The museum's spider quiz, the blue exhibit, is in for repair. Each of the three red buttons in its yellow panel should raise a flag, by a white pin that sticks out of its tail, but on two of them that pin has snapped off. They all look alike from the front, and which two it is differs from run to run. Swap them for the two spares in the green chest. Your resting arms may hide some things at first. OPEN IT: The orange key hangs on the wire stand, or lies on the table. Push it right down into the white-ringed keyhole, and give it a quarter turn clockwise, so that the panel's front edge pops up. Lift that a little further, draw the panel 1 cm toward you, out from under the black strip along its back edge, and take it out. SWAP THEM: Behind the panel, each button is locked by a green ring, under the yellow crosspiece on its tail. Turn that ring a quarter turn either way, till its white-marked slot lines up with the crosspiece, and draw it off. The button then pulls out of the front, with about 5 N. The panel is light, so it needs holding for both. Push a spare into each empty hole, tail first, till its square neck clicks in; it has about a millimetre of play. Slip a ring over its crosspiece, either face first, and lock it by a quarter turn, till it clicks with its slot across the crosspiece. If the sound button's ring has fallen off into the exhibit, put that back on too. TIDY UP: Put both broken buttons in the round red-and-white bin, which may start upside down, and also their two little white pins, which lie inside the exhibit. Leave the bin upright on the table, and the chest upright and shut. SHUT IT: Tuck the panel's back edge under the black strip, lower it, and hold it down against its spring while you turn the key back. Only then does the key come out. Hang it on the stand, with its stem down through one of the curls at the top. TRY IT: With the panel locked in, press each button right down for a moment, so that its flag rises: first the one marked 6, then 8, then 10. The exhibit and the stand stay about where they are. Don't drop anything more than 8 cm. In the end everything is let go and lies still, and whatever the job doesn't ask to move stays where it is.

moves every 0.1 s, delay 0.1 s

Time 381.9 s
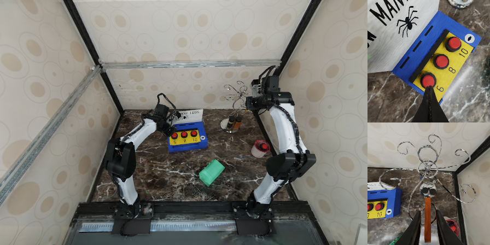C549 R589635401498572570600498504027 L483683390539585537568500427000

R500498501
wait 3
L500501500499496501500
L500503500498492501500
R502493496 L500506501497486502500
R504487492501501500500 L499508502495481503500
R504480485 L498509503495477503500
R503478479 L496510504494475504500
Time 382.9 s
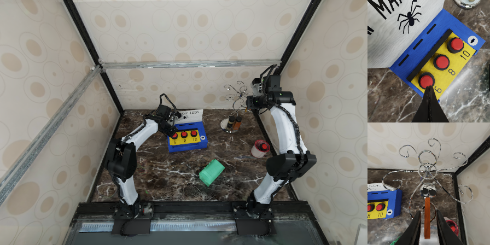C549 R589632401498570571600498504027 L484685389534586537575499434000

R501480476 L495508506495474504500
R501483476 L495507507495473504500
R501491480497500500500 L496503508496473504500
R500498485496500500500 L496501509497473504500
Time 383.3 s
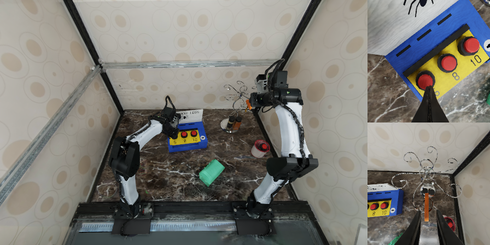C549 R590624397499569572600498504027 L484690388523590536588497452000

R500503489496500500500 L496502508498475503500
R500502491 L495504507498478503500
R500501494 L495505506499483503500
R500501494 L496504506501488503500
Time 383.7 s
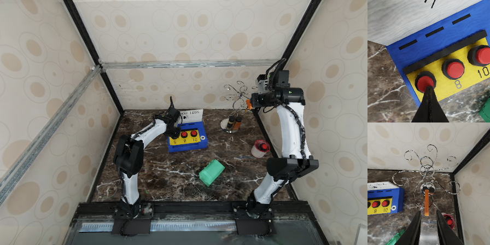C549 R590624395498570571600499504027 L484692389514592536595498469000

R500500495 L497504506502492502500
R500500497 L497505505502494502500
R500499498 L497508505501496502500
R500498498 L497511505501497502500
